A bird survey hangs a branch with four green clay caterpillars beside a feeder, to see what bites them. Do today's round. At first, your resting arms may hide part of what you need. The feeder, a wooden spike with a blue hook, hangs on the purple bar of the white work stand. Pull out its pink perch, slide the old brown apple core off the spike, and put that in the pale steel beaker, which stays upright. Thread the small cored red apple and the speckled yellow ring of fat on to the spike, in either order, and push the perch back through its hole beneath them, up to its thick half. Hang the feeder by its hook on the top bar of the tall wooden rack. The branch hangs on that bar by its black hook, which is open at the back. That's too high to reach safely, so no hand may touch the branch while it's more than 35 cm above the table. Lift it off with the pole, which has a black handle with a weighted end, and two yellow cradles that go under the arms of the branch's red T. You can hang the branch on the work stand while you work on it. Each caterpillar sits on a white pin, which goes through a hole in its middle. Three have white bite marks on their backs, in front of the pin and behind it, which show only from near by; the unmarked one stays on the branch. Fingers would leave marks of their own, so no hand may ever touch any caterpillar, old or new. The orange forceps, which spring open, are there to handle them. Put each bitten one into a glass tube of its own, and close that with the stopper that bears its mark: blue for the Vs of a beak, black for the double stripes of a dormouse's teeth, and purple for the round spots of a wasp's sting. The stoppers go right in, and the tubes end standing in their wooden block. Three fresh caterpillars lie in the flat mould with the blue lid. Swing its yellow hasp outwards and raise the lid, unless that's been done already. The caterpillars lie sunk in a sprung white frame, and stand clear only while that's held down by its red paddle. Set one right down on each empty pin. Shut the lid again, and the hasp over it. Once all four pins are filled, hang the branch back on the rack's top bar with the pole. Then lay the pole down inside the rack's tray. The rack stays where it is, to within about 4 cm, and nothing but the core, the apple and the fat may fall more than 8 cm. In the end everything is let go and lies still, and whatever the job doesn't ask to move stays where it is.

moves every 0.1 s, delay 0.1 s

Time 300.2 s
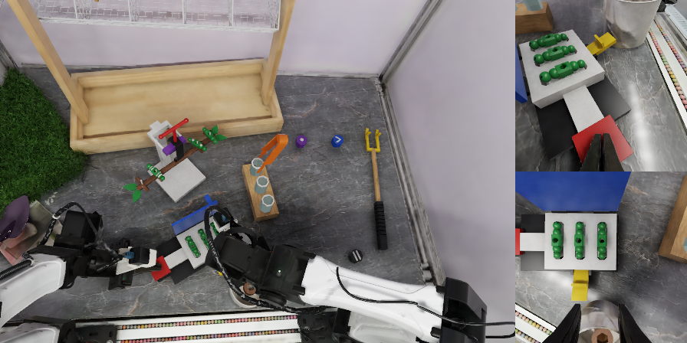C563 R511691294475590535584501555035 L469707290585552502503499400000

L498504500
L497504500
L498504500
L498504500
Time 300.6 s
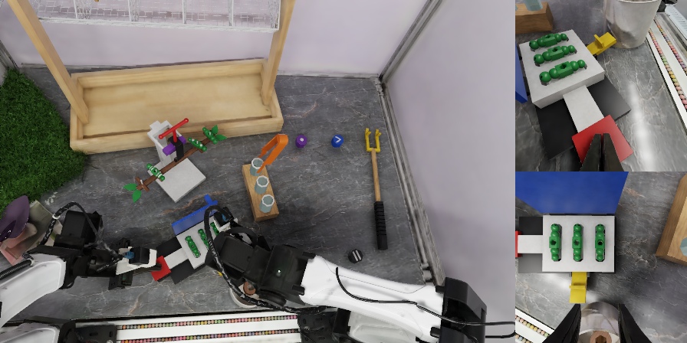C563 R511691295476590537584501554035 L469707290585552502503499400000

R500491499 L498504500
R500481499 L497504500
R507464507503503502500 L497504500
R512449516507506505500 L498504500
R523448525512510509500 L498504500
R530452531515512511500 L498504500
